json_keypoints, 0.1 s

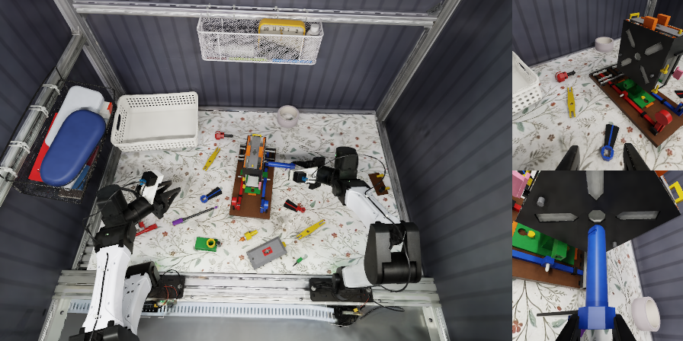R 373 -158 155, 49 77 -42, 72 -8 69, 26. L 263 237 202, 74 -60 -30, -63 -78 2, 36. Camera -100 -15 981, 48 -1 -88, 2 -100 2
{"right": {"points": [315.1, -249.9, 204.9, 356.8, -156.1, 138.5, 390.1, -159.7, 170.5]}, "left": {"points": [175.1, 309.9, 238.3, 245.9, 215.6, 202.4, 281.0, 259.1, 201.1]}}

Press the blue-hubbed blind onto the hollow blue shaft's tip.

{"right": {"points": [315.2, -249.9, 204.7, 366.3, -157.1, 147.4, 380.7, -158.7, 161.2]}, "left": {"points": [174.0, 315.2, 232.5, 255.8, 228.8, 200.7, 286.0, 275.2, 200.4]}}
